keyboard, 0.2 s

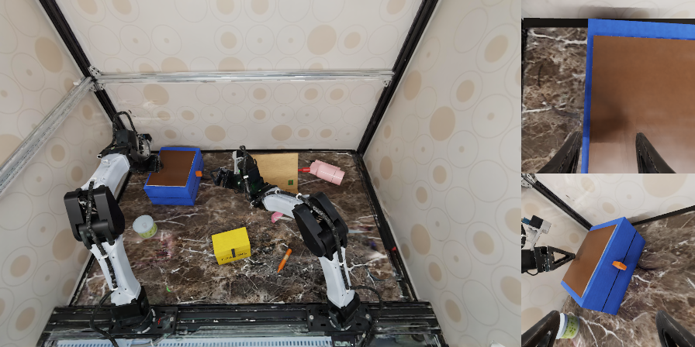R -151 720 587, -74 33 59, 61 69 38, 90. L -440 748 658, 7 82 56, 100 -6 -4, 52. Camera 897, 0 77 64, 100 0 0

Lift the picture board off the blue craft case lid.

R> a14 f5 s1 k6 e2 j5 L> x1
